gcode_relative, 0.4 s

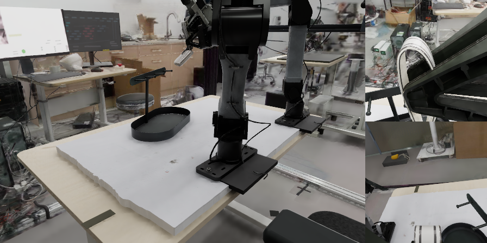R 274 88 333, -15 96 -23, 97 10 -22, 15. L 261 88 294, 97 9 -24, 9 -100 1, 11. Camera -306 743 327, 64 -69 -34, -74 -68 0

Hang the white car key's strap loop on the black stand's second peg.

T1 G91 G1 X0.3 Y-0.3 Z0.2 A0.0 B-0.1 C0.4 S34.1
T2 G91 G1 X0.1 Y1.7 Z1.1 A-0.4 B-0.4 C0.6 S0.0
